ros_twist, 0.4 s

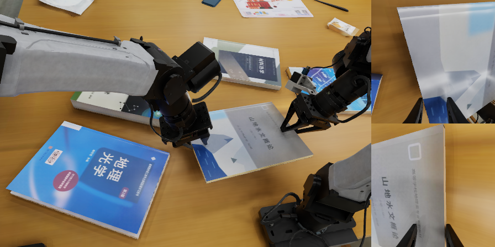R 201 -343 71, 5 39 -92, -2 -92 -39, 39. L 186 -101 76, -5 -41 -91, -1 -91 41, 33. Camera -112 28 567, 58 -18 -80, -18 -98 9

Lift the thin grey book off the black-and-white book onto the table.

right_twist: {linear: {x: -0.047, y: -0.041, z: -0.060}, angular: {x: 0.04, y: 0.05, z: -0.02}}
right_gripper: {position: 0.038}
left_twist: {linear: {x: -0.046, y: -0.037, z: -0.065}, angular: {x: 0.08, y: 0.03, z: 0.00}}
left_gripper: {position: 0.032}
